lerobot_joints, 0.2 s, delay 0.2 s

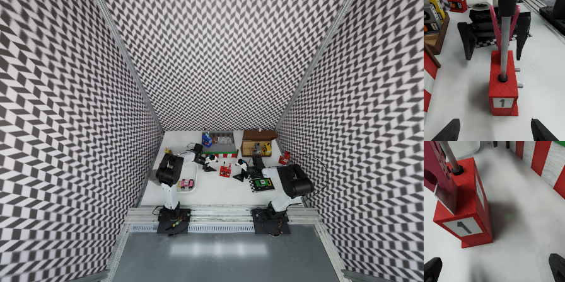R joints 11 97 32 13 -50 -38, 289 -115 43, 23 83 -51, 94 -33 -11, 105. L joints -19 112 65 -24 63 71, 308 41 86, -16 -89 -42, -98 19 -3, 70. Camera -112 59 896, 63 1 -77, 0 -100 -1
{"right_j1.pos": 10.8, "right_j2.pos": 96.9, "right_j3.pos": 32.0, "right_j4.pos": 12.7, "right_j5.pos": -50.4, "right_j6.pos": -38.3, "right_grip.pos": 99, "left_j1.pos": -19.2, "left_j2.pos": 111.7, "left_j3.pos": 65.0, "left_j4.pos": -24.4, "left_j5.pos": 62.5, "left_j6.pos": 71.5, "left_grip.pos": 67}

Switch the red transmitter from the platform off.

{"right_j1.pos": 10.8, "right_j2.pos": 96.9, "right_j3.pos": 32.0, "right_j4.pos": 12.8, "right_j5.pos": -50.4, "right_j6.pos": -38.3, "right_grip.pos": 100, "left_j1.pos": -19.4, "left_j2.pos": 111.9, "left_j3.pos": 64.7, "left_j4.pos": -24.3, "left_j5.pos": 63.8, "left_j6.pos": 71.2, "left_grip.pos": 66}
